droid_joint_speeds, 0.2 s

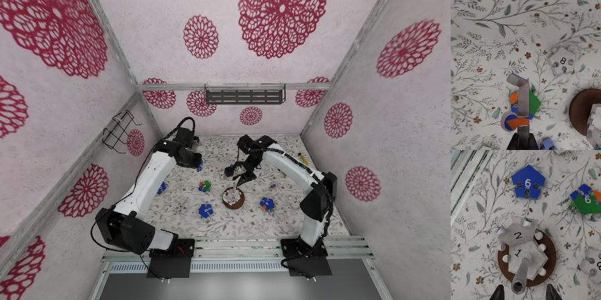R joints 37 112 108 -82 -34 -77, 246 4 195, -28 47 -84, 89 44 -5, 35. L joints -15 87 87 -66 5 -4, 331 202 228, 38 -18 -91, -22 -97 10, 8. Camera -56 59 799, 64 0 -77, 0 -100 0

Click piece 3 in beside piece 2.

[0.05, -0.01, -0.10, 0.11, 0.00, 0.06, 0.63, 0.00, 0.00, 0.00, 0.00, 0.00, 0.00, 1.00]
